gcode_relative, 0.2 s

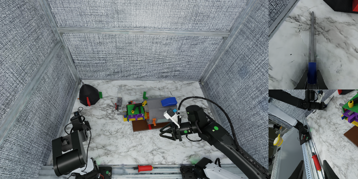R 149 -64 253, -1 90 -44, 77 -28 -58, 35. L 300 438 14, 62 29 -73, 42 -91 0, 16. Camera -92 98 900, 63 -3 -78, -1 -100 3

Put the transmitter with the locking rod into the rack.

T1 G91 G1 X0.0 Y0.0 Z0.0 A0.0 B0.0 C0.0 S35.2
T2 G91 G1 X0.3 Y0.4 Z-0.1 A0.2 B0.2 C0.0 S0.0
